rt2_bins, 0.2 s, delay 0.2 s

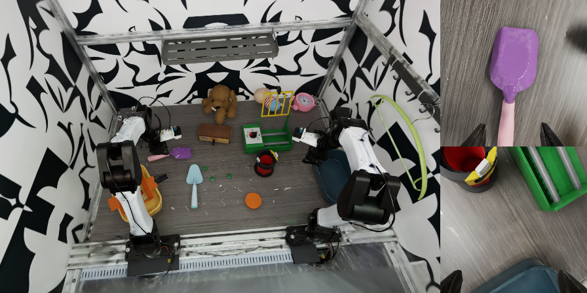R 283 -325 164, 29 24 -93, 86 -49 14, 86. L 400 269 92, 13 -28 -95, -96 -26 -6, 47. Camera -181 50 940, 56 -3 -83, -8 -100 -2

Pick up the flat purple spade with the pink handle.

0 128 128 128 128 128 128 0 132 131 128 130 130 126 118
